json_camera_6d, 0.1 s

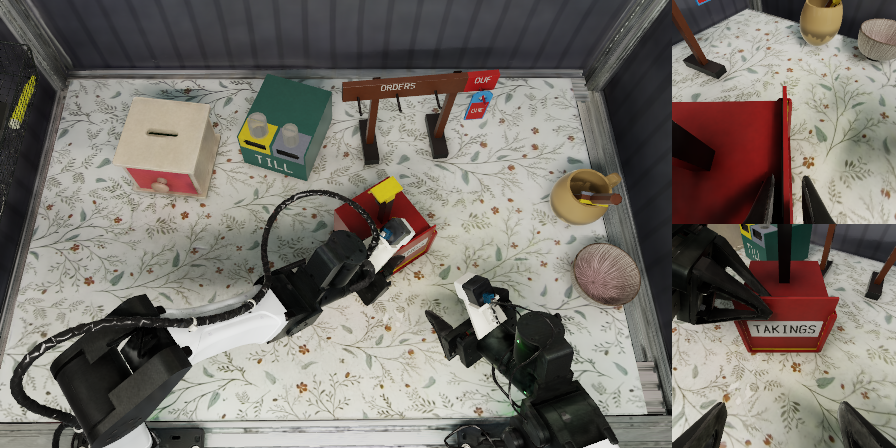R 186 126 832, -50 -48 72, 82 -52 23, 76. L 96 52 872, 71 -24 66, 56 76 -32, 17. Camera 928, 1 -40 -92
{"right": {"position": [0.186, 0.126, 0.832], "rotation": [-0.266, -0.711, -0.651, 0.825, -0.518, 0.228], "gripper": 0.076}, "left": {"position": [0.096, 0.052, 0.872], "rotation": [0.428, -0.599, -0.677, 0.556, 0.765, -0.325], "gripper": 0.017}}

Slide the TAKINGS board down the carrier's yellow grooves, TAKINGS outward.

{"right": {"position": [0.201, 0.126, 0.840], "rotation": [-0.216, -0.761, -0.612, 0.890, -0.412, 0.197], "gripper": 0.091}, "left": {"position": [0.094, 0.051, 0.869], "rotation": [0.430, -0.606, -0.669, 0.559, 0.761, -0.329], "gripper": 0.018}}
